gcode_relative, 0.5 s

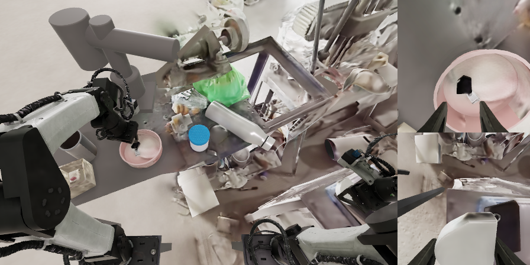R 143 -445 79, 19 11 -98, 44 -90 -2, 67. L 340 248 76, 15 -5 -99, -22 -97 2, 39. Camera 22 1 623, 53 0 -85, -1 -100 -1

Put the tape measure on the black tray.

T1 G91 G1 X-21.9 Y-65.3 Z-24.0 A-0.7 B0.1 C-4.2 S56.3
T2 G91 G1 X0.0 Y0.0 Z0.0 A0.0 B0.0 C0.0 S39.7
